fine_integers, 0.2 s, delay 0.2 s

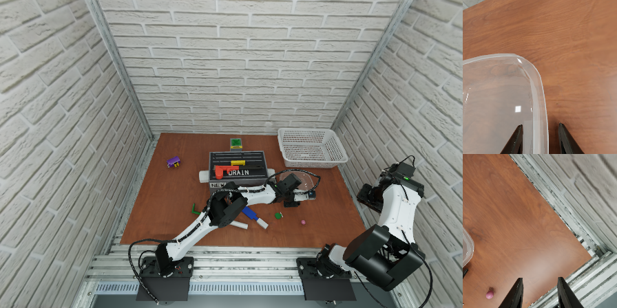R 198 -475 186, 25 -22 -94, -65 -76 0, 36. L 293 -272 26, 19 -70 -69, -95 4 -31, 36. Camera -140 71 865, 65 -1 -76, 0 -100 2
19771,-47533,18616,27978,-10366,4776,3587,29286,-27233,2643,16840,-19996,10187,3624

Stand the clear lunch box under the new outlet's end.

19775,-47535,18615,27978,-10337,4792,3616,29151,-27760,3239,16709,-19857,10433,3578
